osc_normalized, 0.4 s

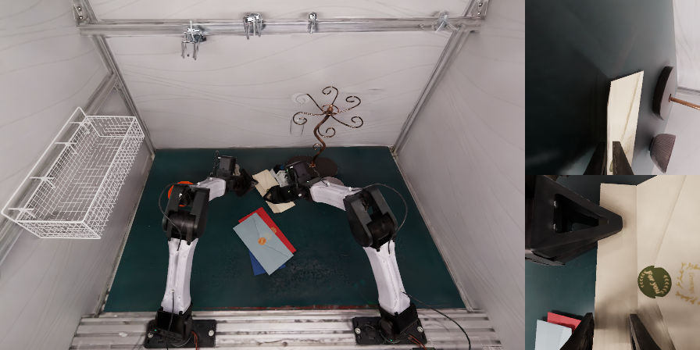R 463 34 28, 27 69 -67, 43 -71 -56, 32. L 542 91 21, 45 -63 -63, 31 -55 78, 5. Camera -122 63 883, 64 0 -77, -1 -100 -1

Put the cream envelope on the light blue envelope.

[0.058, -0.018, 0.156, 0.017, -0.053, -0.021, -0.03, -0.018, 0.015, -0.023, -0.001, 0.020, 0.005, 1.00]
